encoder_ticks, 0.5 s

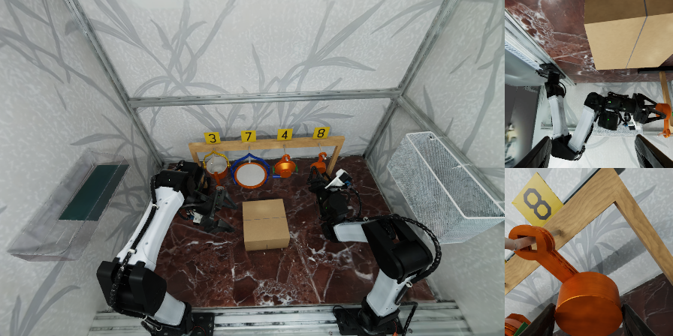R joints 18 106 42 75 17 37, 478 -209 213, 99 0 16, 10 -76 -64, 58. L joints -9 93 93 -88 50 -96, 260 129 260, -11 -76 -64, 99 -11 -4, 77. Camera -54 50 869, 65 1 -76, -2 -100 -3
2248,3257,2522,2900,2241,2474,58,1940,3102,3108,1046,2616,957,77

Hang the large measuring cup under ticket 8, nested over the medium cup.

2245,3263,2526,2900,2238,2474,72,1940,3102,3108,1046,2616,957,78
